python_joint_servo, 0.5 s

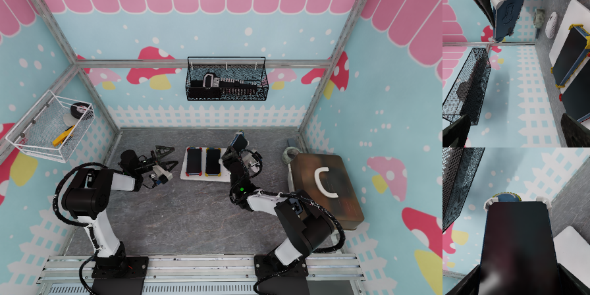R joints 34 90 38 44 33 61, 409 -139 201, 99 2 -14, -10 -56 -82, 79. L joints -3 110 45 65 63 90, 413 135 173, 41 -91 -1, -2 1 -100, 100. Camera -115 -71 896, 63 -1 -78, -1 -100 1
right.servo_j([0.596, 1.576, 0.655, 0.770, 0.569, 1.063])
right.gripper.move(0.079)
left.servo_j([-0.052, 1.928, 0.789, 1.128, 1.100, 1.577])
left.gripper.move(0.100)

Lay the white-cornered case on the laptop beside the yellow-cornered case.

right.servo_j([0.489, 1.826, 1.014, 0.192, 0.400, 0.483])
right.gripper.move(0.069)
